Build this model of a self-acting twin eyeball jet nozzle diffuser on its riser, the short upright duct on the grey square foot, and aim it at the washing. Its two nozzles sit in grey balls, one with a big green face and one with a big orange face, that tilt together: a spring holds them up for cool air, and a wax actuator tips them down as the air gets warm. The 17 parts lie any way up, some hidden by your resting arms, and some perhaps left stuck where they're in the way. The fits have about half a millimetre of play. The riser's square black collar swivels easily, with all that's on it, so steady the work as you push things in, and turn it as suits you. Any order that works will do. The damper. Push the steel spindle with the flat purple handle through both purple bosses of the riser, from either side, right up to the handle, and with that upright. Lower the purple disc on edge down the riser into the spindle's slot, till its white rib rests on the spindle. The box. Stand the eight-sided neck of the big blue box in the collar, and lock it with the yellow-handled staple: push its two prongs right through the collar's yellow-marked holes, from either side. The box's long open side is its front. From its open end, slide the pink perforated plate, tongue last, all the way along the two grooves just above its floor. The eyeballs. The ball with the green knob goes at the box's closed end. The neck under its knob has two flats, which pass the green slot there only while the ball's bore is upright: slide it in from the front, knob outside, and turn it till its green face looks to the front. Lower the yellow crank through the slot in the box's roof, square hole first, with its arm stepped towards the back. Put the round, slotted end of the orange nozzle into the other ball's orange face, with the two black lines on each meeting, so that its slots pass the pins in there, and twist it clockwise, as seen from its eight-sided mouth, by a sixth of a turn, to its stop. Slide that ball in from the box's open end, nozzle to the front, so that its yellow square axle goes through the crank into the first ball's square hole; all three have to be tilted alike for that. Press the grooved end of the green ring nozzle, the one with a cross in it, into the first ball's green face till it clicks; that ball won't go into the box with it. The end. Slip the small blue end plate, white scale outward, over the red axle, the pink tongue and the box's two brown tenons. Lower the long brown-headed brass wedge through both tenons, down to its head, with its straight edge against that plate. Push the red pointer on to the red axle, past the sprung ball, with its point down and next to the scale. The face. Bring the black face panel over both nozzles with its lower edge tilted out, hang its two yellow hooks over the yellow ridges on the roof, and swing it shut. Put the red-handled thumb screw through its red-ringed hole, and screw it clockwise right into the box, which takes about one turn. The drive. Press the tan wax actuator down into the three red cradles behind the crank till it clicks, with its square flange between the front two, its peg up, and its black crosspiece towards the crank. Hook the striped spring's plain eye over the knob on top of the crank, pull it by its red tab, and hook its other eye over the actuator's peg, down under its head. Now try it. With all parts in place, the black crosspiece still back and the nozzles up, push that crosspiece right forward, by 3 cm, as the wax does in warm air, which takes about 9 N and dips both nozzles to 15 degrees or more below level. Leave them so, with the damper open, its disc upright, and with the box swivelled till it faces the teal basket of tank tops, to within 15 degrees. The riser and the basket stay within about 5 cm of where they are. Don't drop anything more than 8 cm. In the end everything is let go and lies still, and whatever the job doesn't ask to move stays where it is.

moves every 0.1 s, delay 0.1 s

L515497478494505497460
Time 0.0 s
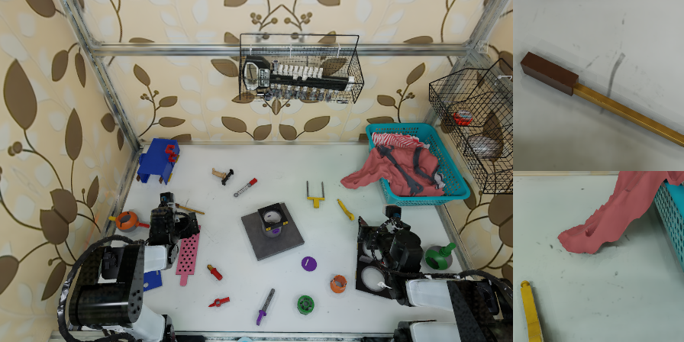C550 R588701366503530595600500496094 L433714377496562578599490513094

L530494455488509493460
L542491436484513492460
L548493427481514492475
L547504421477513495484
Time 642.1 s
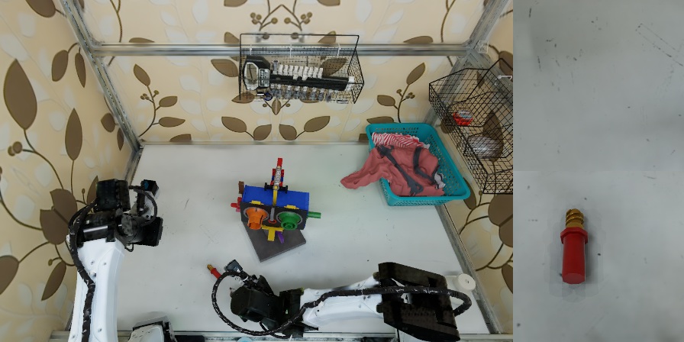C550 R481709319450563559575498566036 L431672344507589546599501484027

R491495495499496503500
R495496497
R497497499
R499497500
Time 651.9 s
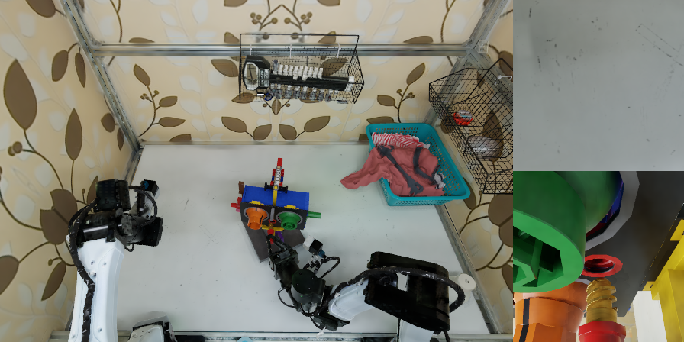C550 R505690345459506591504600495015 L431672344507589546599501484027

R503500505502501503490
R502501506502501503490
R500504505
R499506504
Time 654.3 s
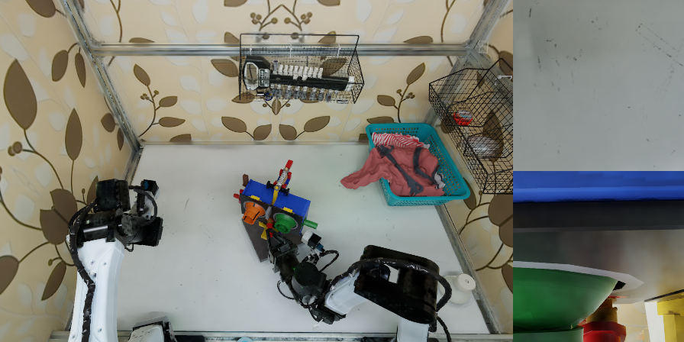C550 R505690350457502590500600497015 L431672344507589546599501484027

R505500507
R505501507
R505501507
R505501506
R503501503500501499490
R501501500500500500490
R502501500
R504501501500501499490
R505501501
R507501502500502499490
R508501502
R509501503500503499490
R511502503500503499490
R512502503500504499490
R513502504500504499490
R515502504500505498490
R516502504500505498490
R517502505500506498490
R519503505500506498490
R520503505499507498490
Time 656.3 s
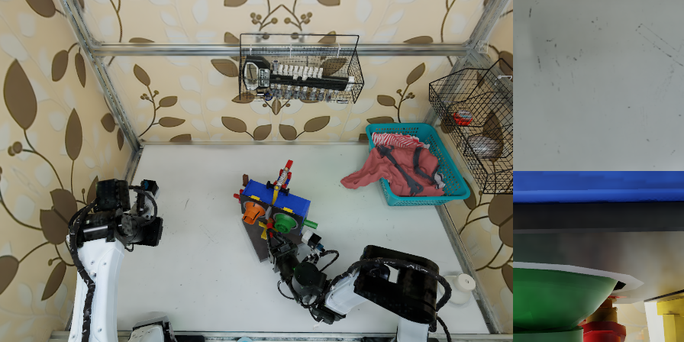C550 R505690350457502590500600497015 L431672344507589546599501484027

R520503505499507498490
R519503506499507498490
R519503506499507498490
R519503506499507498490
R519502506499507498490
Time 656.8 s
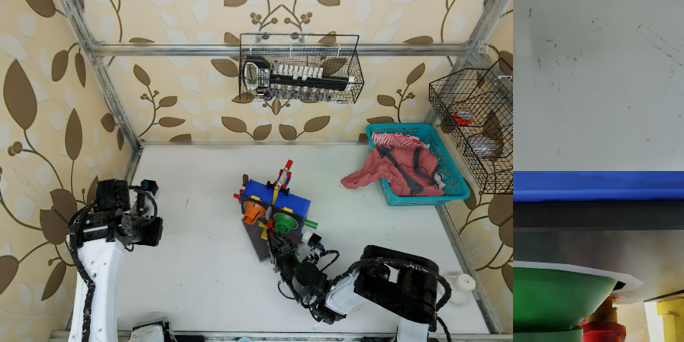C550 R505690350457502590500600497015 L431672344507589546599501484027

R518502505499507498490
R516503506499507499490
R515503506499507499490
R515503506499507499490
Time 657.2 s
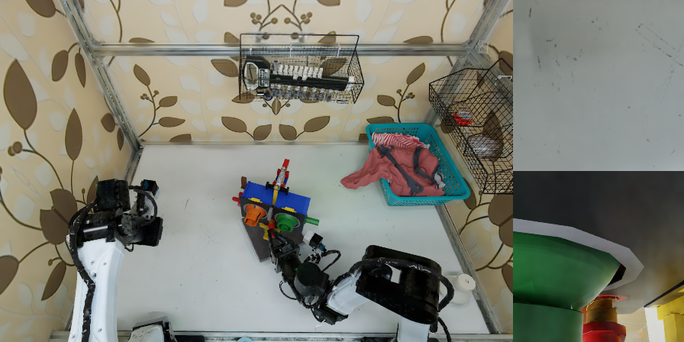C550 R506690350456502590500600497015 L431672344507589546599501484027

R515503506499507499490
R514503506499507499490
R514503506499507499490
R514503506499507499490
R515503506499507499490
R516503506499507499490
R517503506499507499490
R517503506499507499490
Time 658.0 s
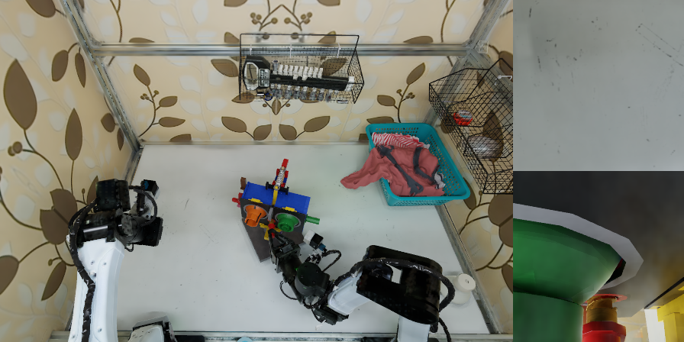C550 R506690350456503590500600497015 L431672344507589546599501484027

R517503506500507499490
R515503506500507499490
R512503505499507499490
R510502503499506499490
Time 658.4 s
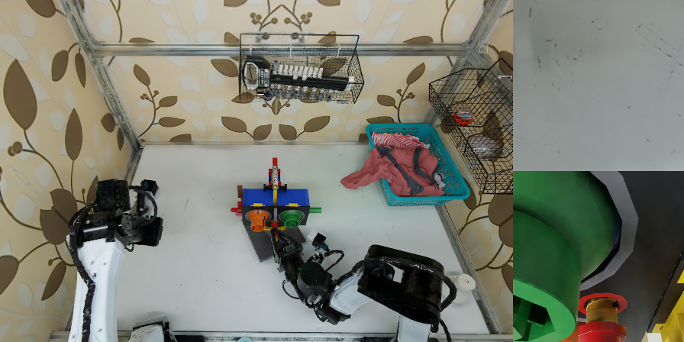C550 R508690350458502591500600497015 L431672344507589546599501484027

R509502503499505499490
R509502503499505499490
R509503504499505499490
R508502503499505499490
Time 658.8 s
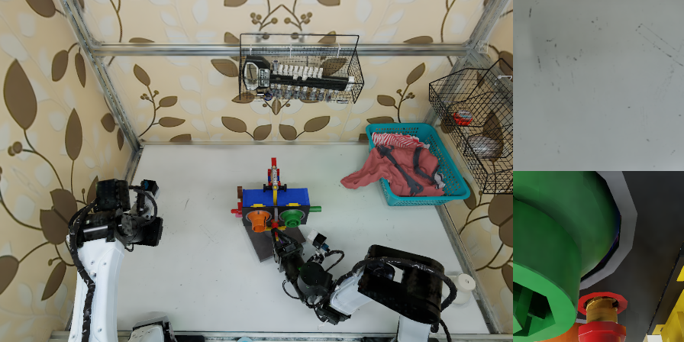C550 R508690350458502591500600497015 L431672344507589546599501484027

R508502503499505499490
R508502503499505499490
R508502503500505499490
R508503503500505499490
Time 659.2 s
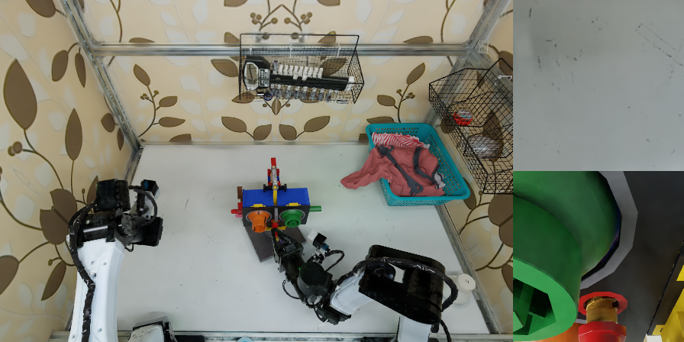C550 R508690350458503591500600497015 L431672344507589546599501484027

R508502503500505499490
R505501502500503500490
R501501500500500500490
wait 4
R501501500500500500518
R501500500500500500518
R500500500500500500515
R486497492500493501500
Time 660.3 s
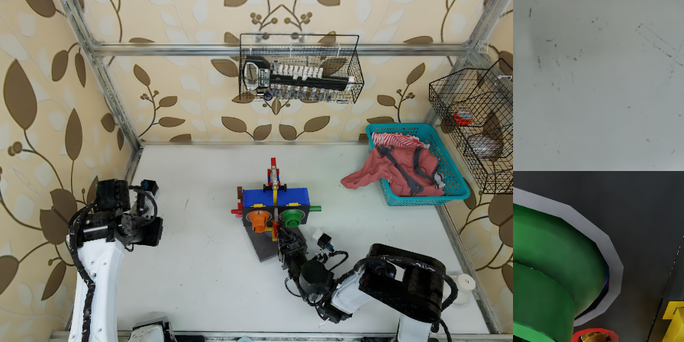C550 R513691353465504594501600497031 L431672344507589546599501484027

R483496491500492501500
R484496492500492501500
R486496493501493501500
R489495496501494502500
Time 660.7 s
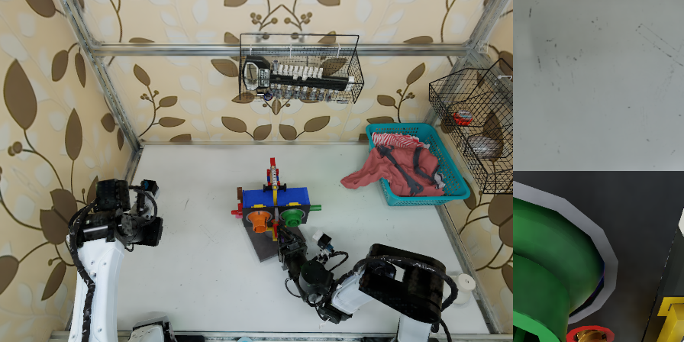C550 R512692352464504593502600496031 L431672344507589546599501484027

R492495498501496502500
R495496499
R497497500
R499498500
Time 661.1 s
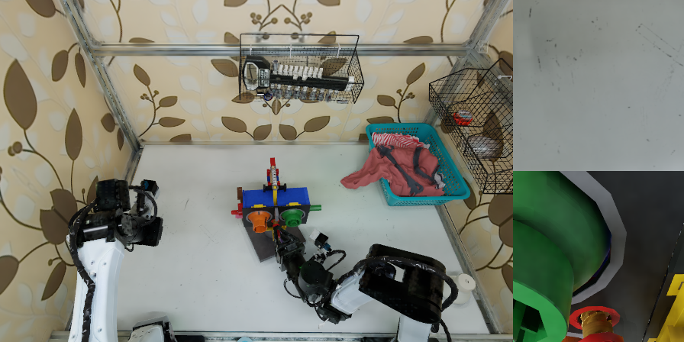C550 R510691351459504591501600497031 L431672344507589546599501484027

R500498500
hold
hold
hold
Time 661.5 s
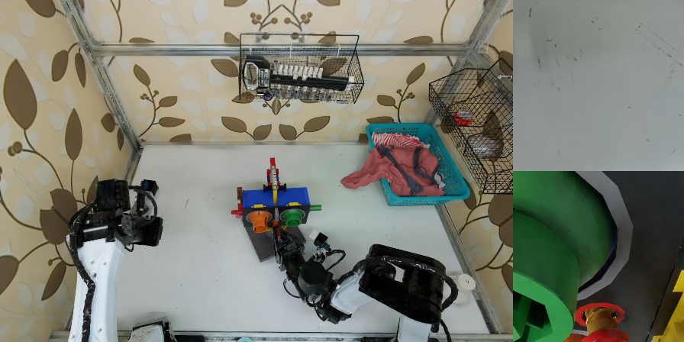C550 R509690351459503591501600497031 L431672344507589546599501484027

hold
hold
hold
R501501499500505499500
R501501497500509498500
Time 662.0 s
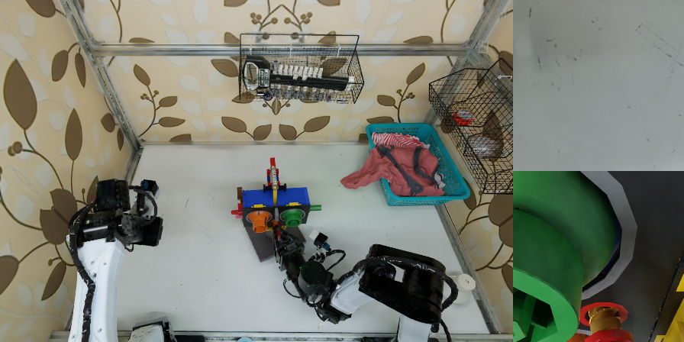C550 R509690351459502591500600497031 L431672344507589546599501484027

R502503497500514496500
R506507498500519494500
R510513499500523491500
R512517498499525489500
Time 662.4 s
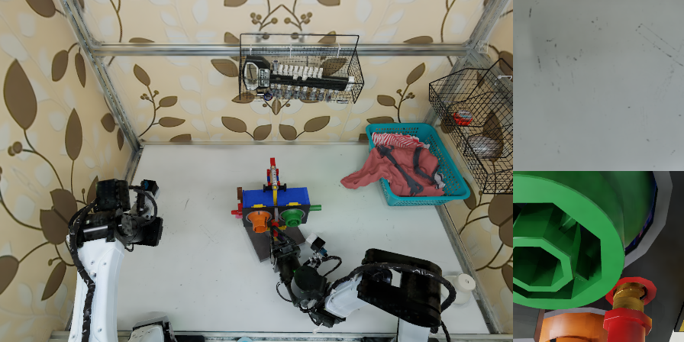C550 R507687349468500595497600500031 L431672344507589546599501484027

R513516498499526488500
R514513498499526489500
R514513500501520467500
R513513501502513445500
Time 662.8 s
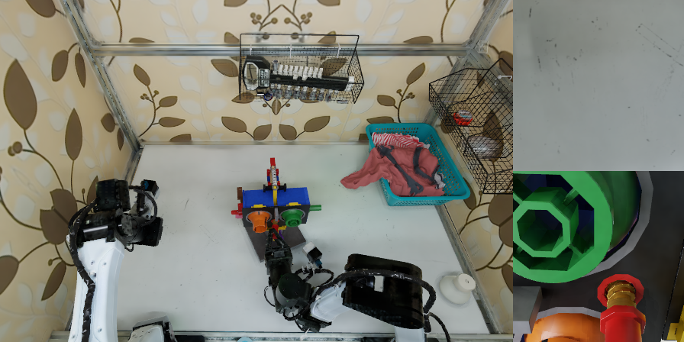C550 R507688348491500600506600501031 L431672344507589546599501484027

R512512502502509427500
R508511502502506419500
R506511502501504414500
R504510501501503412500
